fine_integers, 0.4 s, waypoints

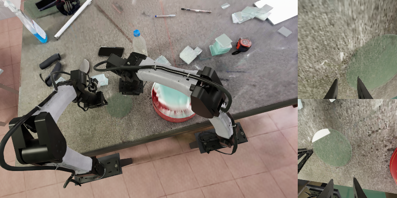R 292 70 114, 1 27 -96, -18 -95 -27, 29. L 310 226 31, -1 -26 -97, -10 -96 26, 28. Camera -1 -12 776, 35 0 -94, -23 -97 -9
29210,6987,11437,-28522,2632,252,2893,30979,22621,3066,28759,-1465,74,2832

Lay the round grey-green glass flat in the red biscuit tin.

29282,6938,4268,-28945,1833,172,2812,30000,22674,1527,28857,-1303,-301,2754
